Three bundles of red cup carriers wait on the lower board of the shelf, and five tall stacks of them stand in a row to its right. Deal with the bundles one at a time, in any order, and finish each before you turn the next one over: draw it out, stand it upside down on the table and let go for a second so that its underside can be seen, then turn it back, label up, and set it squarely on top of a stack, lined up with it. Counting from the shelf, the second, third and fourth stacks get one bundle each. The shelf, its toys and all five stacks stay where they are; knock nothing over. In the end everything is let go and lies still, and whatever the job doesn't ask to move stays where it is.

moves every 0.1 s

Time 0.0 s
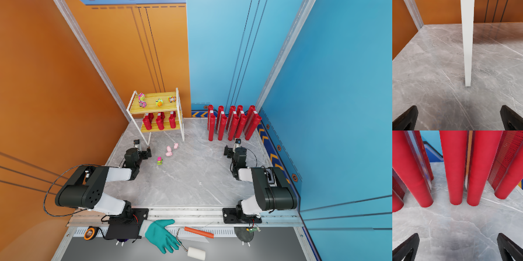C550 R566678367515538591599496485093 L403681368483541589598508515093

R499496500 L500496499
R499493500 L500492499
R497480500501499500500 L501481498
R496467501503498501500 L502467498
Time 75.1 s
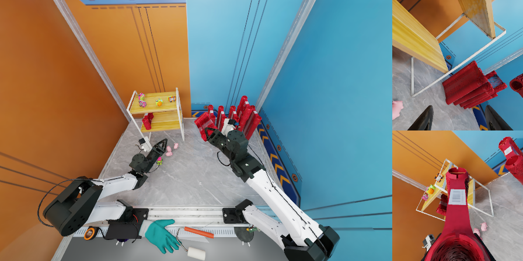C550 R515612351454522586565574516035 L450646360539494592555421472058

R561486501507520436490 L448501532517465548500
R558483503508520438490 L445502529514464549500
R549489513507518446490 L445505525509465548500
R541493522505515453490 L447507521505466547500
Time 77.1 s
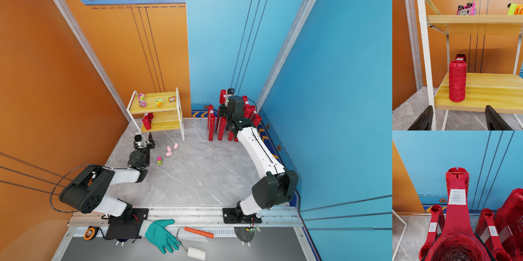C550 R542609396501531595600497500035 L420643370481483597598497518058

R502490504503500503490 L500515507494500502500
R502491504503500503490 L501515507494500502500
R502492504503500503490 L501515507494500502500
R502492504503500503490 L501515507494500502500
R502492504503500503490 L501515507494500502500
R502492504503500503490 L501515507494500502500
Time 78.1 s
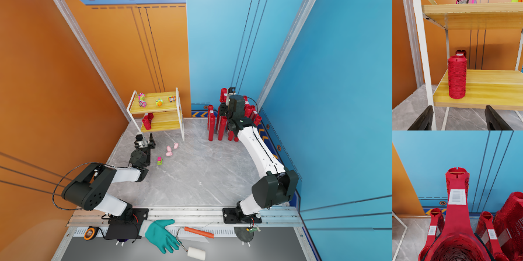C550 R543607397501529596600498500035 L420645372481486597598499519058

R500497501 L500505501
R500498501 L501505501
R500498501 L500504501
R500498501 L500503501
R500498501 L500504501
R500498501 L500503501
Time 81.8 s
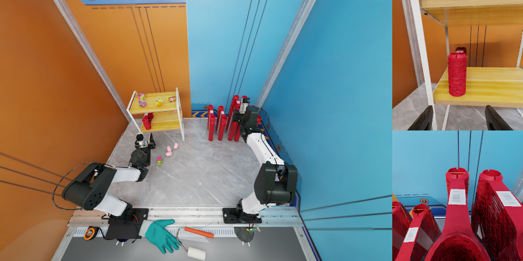C550 R566625402501525597600501498035 L420646372481488597598500519058

R499518498
R499514498
R499514498
R499514498498500499514
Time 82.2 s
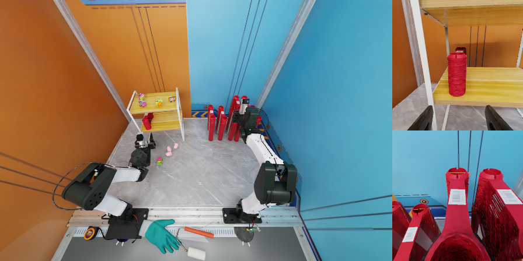C550 R566625402501523597600501498035 L420646372481488597598500519058

R499514498498500499513
R499515498497500499512
R499518497496500498500
R499520497495500498500
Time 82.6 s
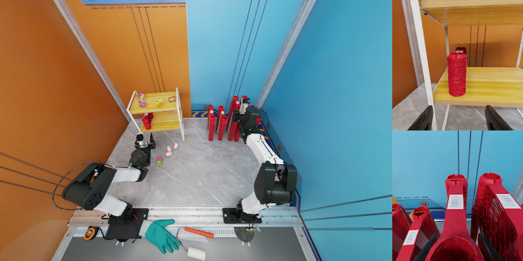C550 R566623402501521598600501498047 L420646372481488597598500519058

R499520497495500498500
R499521496495500499500
R499521496495500499500
R499521490494500499500
R499521484494500499500
R499519466494500499500
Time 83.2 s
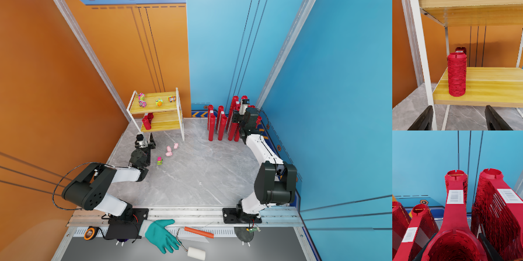C550 R566626401501523597600501498047 L420646372481488597598500519058

R499510450496500498500
R499499437
R498494434
R494497441497499499500
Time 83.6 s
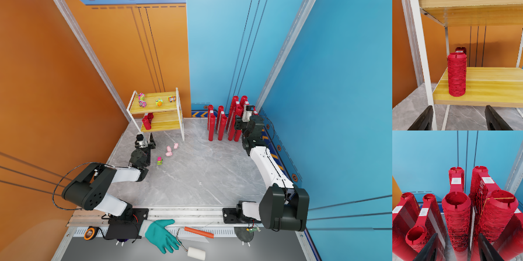C550 R566621384502519598600501498047 L420646372481488597598500519058

R490504449493499499500
R486509466491499499500
R483512478490499499500
R484517488489500499500
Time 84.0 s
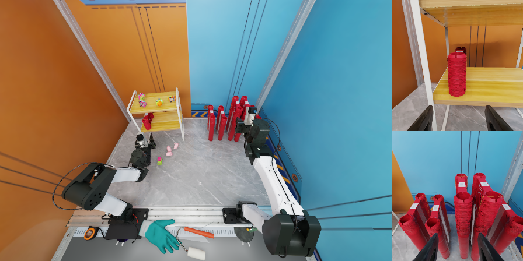C550 R562615374500518598600501499047 L420646372481488597598500519058

R489515493490501499500
R495509494493502499500
R498509494495502499500
R498512495495501499500
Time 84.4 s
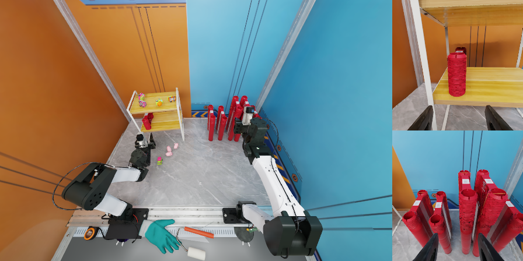C550 R560615374501521598600500499047 L420646372481488597598500519058

R498512495495501499500
R498512495495501499500
R498512495495501499500
R497512495495500500500
R497511495495500500500
R497511495495500500500
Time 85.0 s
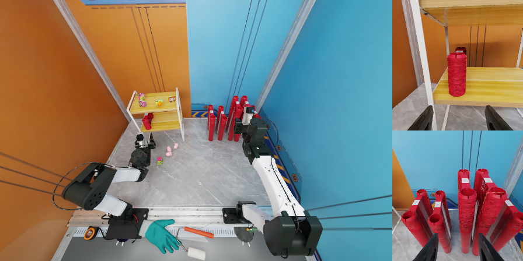C550 R561616374502522598600500498047 L420646372481488597598500519058

R497511495495500499500
R497510495496500499500
R497510495496500499500
R497510495496500499500
R497510495496500499500
R497509495496500499500
R497510495496500499500
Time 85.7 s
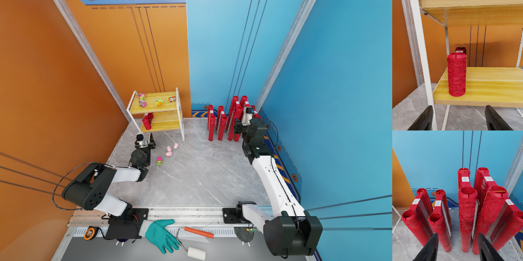C550 R560616374501523597600500499047 L420646372481488597598500519058

R498509496496500499500
R499508496497500499500
R499507496497500499500
R499507496
R499507496
R499507496
R499507496
R498507496
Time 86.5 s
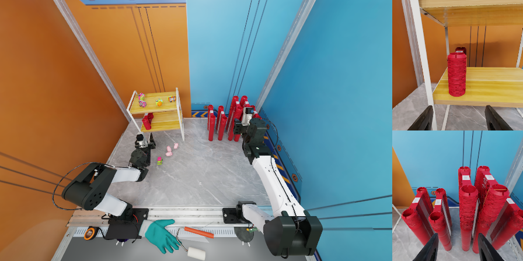C550 R560617373501524597600500499047 L420646372481488597598500519058

R499506496
R499505497
R499504497
R499503497
R499503497
R500503497 L499500507500498500500
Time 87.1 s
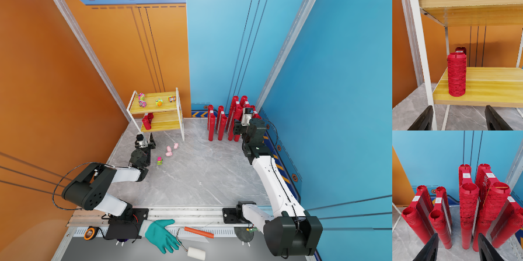C550 R560618373501525597600500499047 L420646372481488597598500519058

R500503497 L498501514500496500500
R500503497 L494503532500493500500
R500503497 L488504544500490501500
R497504498499500501531 L483503552500490501500
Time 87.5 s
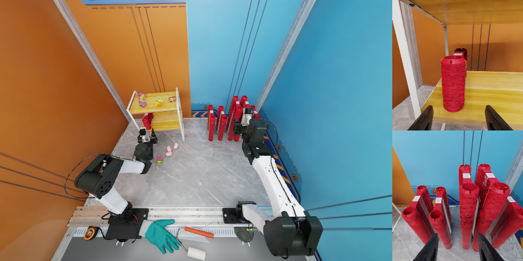C550 R560617373501525597600500499054 L419647384477487596597500523058

R495505498500500502531 L480503552499493501500
R488509498500499506517 L483502539499496501500
R483512499500499510500 L488504529
R476517499501498515500 L498506515497501501500
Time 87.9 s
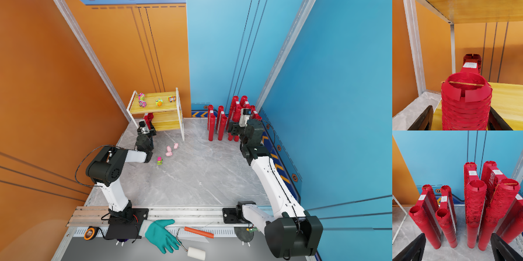C550 R556619373498525597600505501078 L413646397471485594595499530058

R471518499502498519500 L502506507497501501500
R464520497503497525500 L503507502497501501460
R458519496503496530500 L502507501497501501460
R453519491503496535500 L502507501497501501461
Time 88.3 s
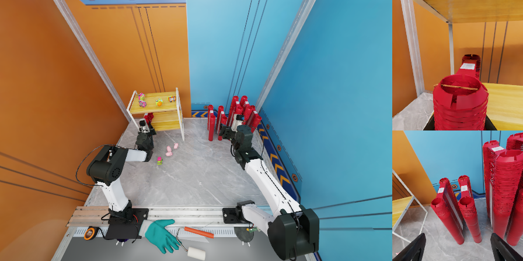C550 R543628371487525596596527506078 L413646398471485595596499529036

R450518488503495538500 L502506501497501501465
R450519482501495541500 L503506501498501501465
R452517479500495542500 L503505501498501501465
R455515475498495543500 L503496499500501501490
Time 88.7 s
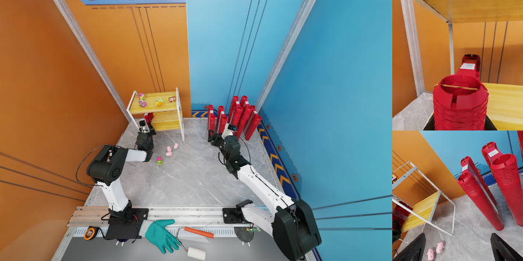C550 R525637365471521593580559512078 L413646398471485595596499529036

R457513471497494544500 L503489498503501501490
R460513467494493544500 L504482487503501501490
R463512464493493544500 L504476476503501501490
R469509463491493542500 L505474454503500501490
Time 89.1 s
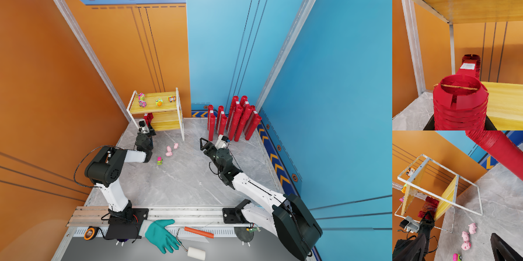C550 R509645353455515588550586511078 L413645395471486595596500529036

R474508464491493540500 L507473438504500501490
R481505467491494535500 L508476428505499500490
R485504470491494531500 L505479425505498499490
R490502476492495526500 L502482426506497498490
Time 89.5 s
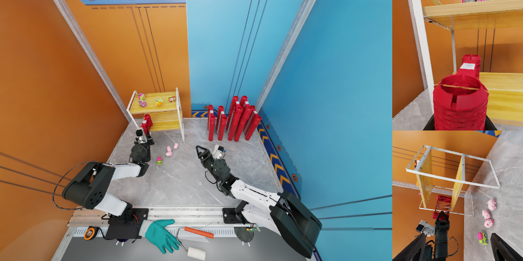C550 R501649343444508582520598504078 L417642374475487596597502526036

R494501480493496522500 L501483427506497497490
R497500485495498516500 L507487439503499491490
R499501489497499512500 L514492450499501486490
R501500493499500507500 L526502468493506476490
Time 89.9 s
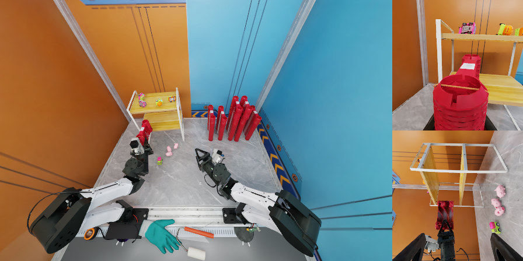C550 R499649338440504580504600499078 L423636355478485596597491521036

R503502496500501504500 L534516480486509470490
R503503498 L547526490479514461490
R503505498 L557526494476517454490
R503506498 L563526493474520448490
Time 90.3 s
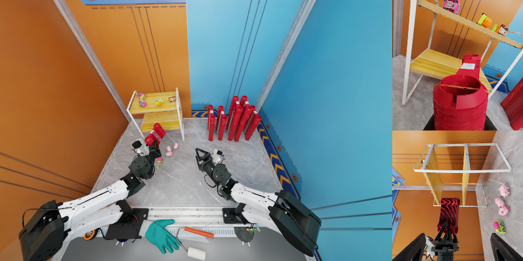C550 R499648338441501581501600499078 L440638352495506600590458507036

R503507498 L566528491473522446490
R503507497 L570529490473523444490
R503507498 L575528489473525444490
R503507498 L571520489476523446490
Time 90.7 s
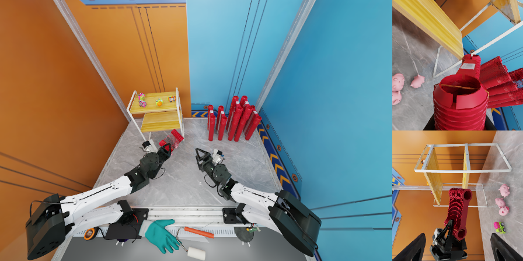C550 R499648338441501581501600499078 L460649350526528592560420507036

R503507498 L566508490479521449490
R502507498 L555494492486517456490
R502507498 L547483495491513461490
R502506498 L534475496497509470490
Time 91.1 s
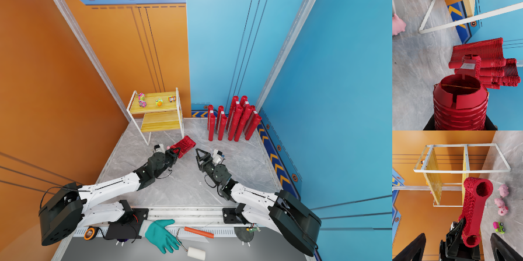C550 R499648338441501581501600499078 L474657348549534580531407520036

R501505498 L523472498501506478490
R501506498 L515472499504503485490
R501505498 L510474500505502489490
R501505498 L508477501506501491490
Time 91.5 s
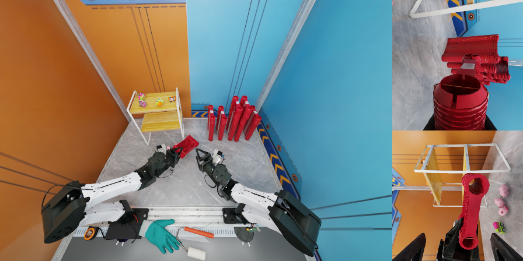C550 R500648338441501581501600499078 L477655347555531578522405522036

R501505498 L507478501506500493490
R501505498 L506479501506500493490
R501505499 L505480501505500494490
R501505499 L504481502505500494490
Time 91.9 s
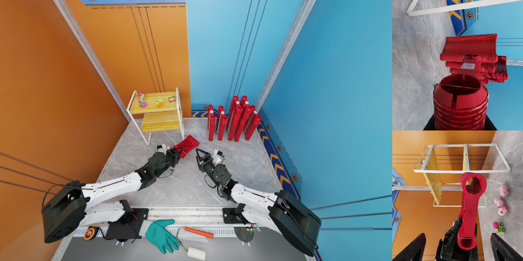C550 R500649338441502581501600499078 L478655347555530578521405522036

R501504499 L504481502505500494490
R501504499 L504481502505500495490
R501504499 L504481502505500495490
R501504499 L504481502505500495490
R501503499 L504481502505500495490
R501504499 L504481502505500495490
R501503499 L504482501505500495490
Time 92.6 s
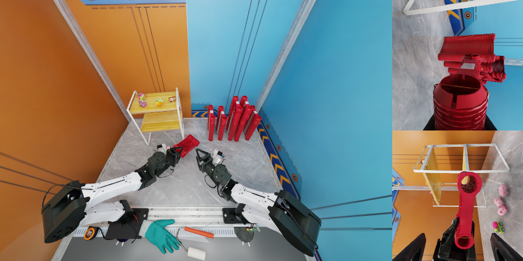C550 R500649338441502581501600499078 L479653347556528578519404520036

R501503499 L503486501504500496490
R501503499 L501491500503500497490
R501503499 L500494500
R501503499 L500495499
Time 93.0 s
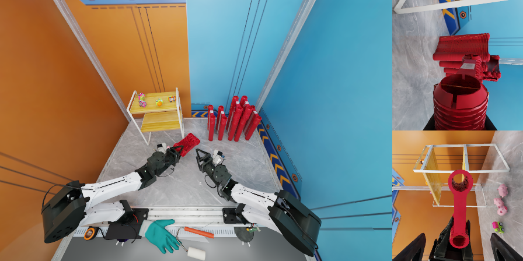C550 R500649338441502581501600499078 L479651348557525579517403518036

R501503499 L500496499
R501503499 L500497499
R501503499 L500497499
R501503499 L500497499
R501503499 L500497499
R501503499 L500497499
R500502500 L499497499
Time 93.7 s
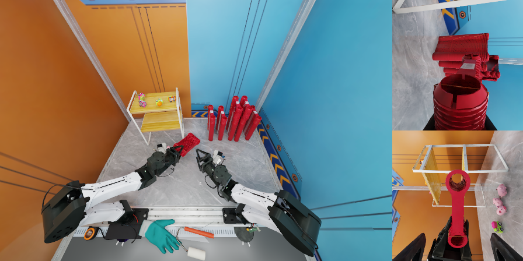C550 R500649337441502581502600499078 L479651347557524579517403518036

R500501500 L499498499
L499498499
hold
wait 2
R496501504
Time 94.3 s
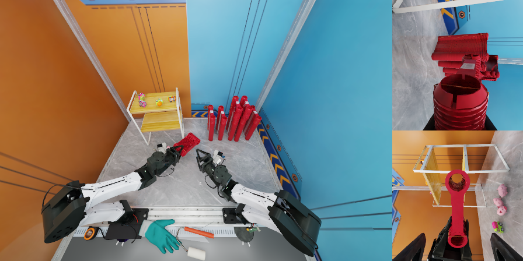C550 R500649337441502581501600499078 L479650347557524579516403517036

R492501509500501500500
R483499520500502501500
R476491530502502503500
R471482538503502505500
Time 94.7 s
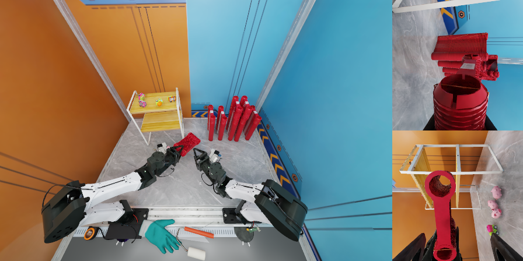C550 R495654343442506581504600496078 L479650347557523579516403517036

R472479540504501506500
R478481533504501505460
R486486526503501504460 L499502500
R492489515502500503460 L500503500
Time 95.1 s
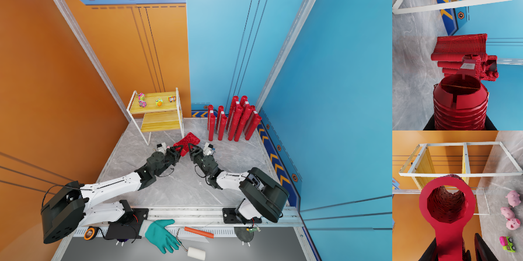C550 R488650352443501582501600499034 L479650347557523579516403517036

R497494510501500501461
R499497507500500500470
R499501507499500499480
R499501507499500499480
R499501507499500499480
R499501507
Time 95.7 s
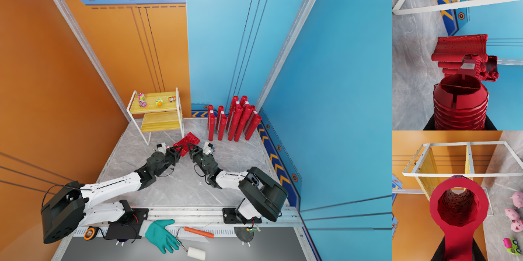C550 R487649352443499582499600500021 L479650348556523579516403517036

R499501507
R499501507 L501500499500501500535
R500501506 L502500499500501500535
R501501504 L503501498500502500530
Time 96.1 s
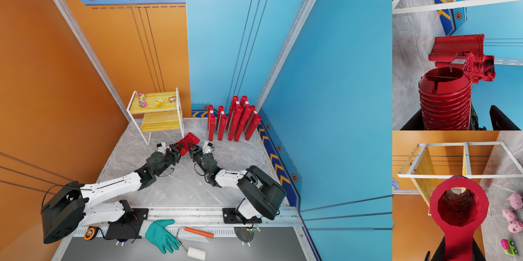C550 R487651354443502582502600498021 L479648348557521579514402515069

R500496501 L500506499
R500492500 L499508499498500503500
R499491500 L499508499498500503500
R499491500 L499508499498500503500
R499492500 L498508498498500503500
R500491500 L497507497498500503500
R500492500 L490505487498500503500
R499492500 L483502478498500503500
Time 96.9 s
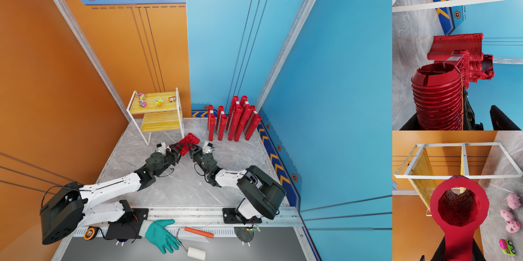C550 R487651354443503582502600498021 L479647346558520579513402515069

R500492500501499501490 L475500468497499503500
R500492500 L471500466497498504500
R500495499498496492490 L471505473496498506500
R498492497496492485490 L472518482493498510500
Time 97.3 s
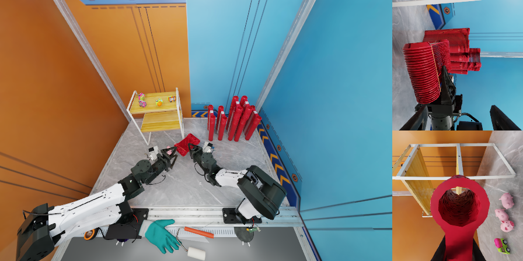C550 R488654355442510581507600493021 L472638335561512578508401509069

R496492495491486473490 L474531494490499516500
R494494492488481463490 L476537501488501520500
R492512486481476450490 L474538504487504524500
R494534479475472440490 L475532503486508527500
